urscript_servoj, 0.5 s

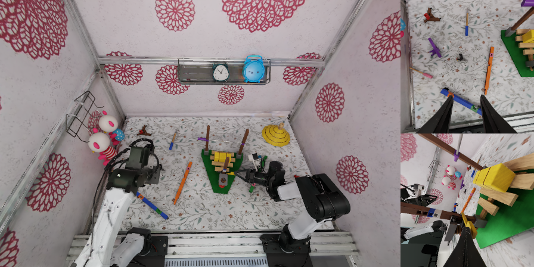R joints 8 99 21 55 -61 46, 293 -118 95, 34 92 -20, 34 -32 -88, 0. L joints -9 60 61 -61 -1 -2, 247 270 205, 50 -6 -87, -14 -99 -1, 48. Camera -93 83 909, 62 -3 -79, -2 -100 2
servoj([0.1394, 1.7304, 0.3656, 0.9637, -1.0561, 0.8071]) # right
rq_move(255) # right
servoj([-0.1603, 1.0515, 1.0636, -1.0724, -0.0094, -0.0323]) # left
rq_move(123) # left

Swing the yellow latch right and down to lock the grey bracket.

servoj([0.1230, 1.7375, 0.3609, 0.9638, -1.0642, 0.8032]) # right
rq_move(122) # left
